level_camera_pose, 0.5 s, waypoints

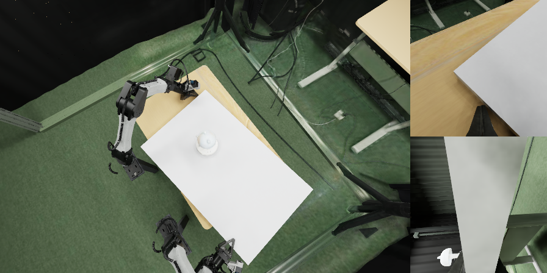R 132 1041 -256, 67 10 74, -7 99 -7, 22. L -54 1037 528, 81 59 -6, -5 -4 -100, 0. Camera 1051, 0 97 25, 100 0 0
R533760186567510574493599493022 L487759382581559494495496400000

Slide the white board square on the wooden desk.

R528759188566508575488599500009 L493759376582556486488492401000
